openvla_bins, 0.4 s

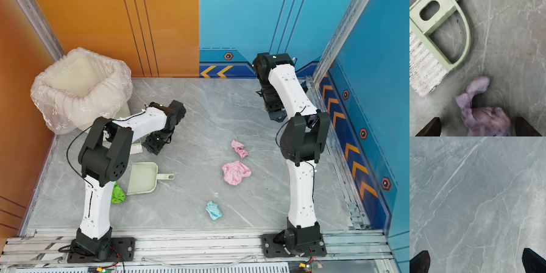R 272 -99 910, 38 44 81, 14 84 -52, 91. L -199 28 967, -38 33 86, 47 -74 49, 72. Camera 851, 2 -53 -85

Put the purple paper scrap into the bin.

128 128 128 128 128 128 253 128 129 129 128 129 127 174
